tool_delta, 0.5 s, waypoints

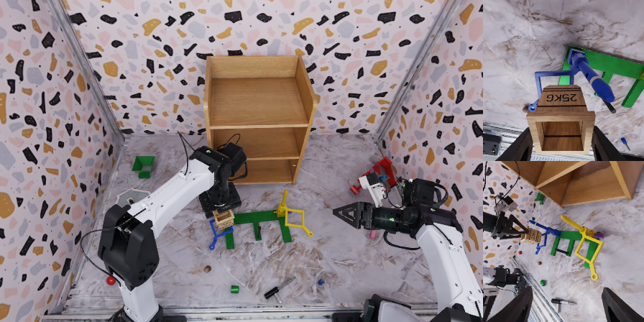R 292 668 376, -76 49 43, 64 68 35, 69. L -45 721 407, 5 100 6, 92 -7 38, 55. Camera 883, 1 77 64, 100 -2 0

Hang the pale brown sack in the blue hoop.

R471518489497517444501 L500493511506499499489
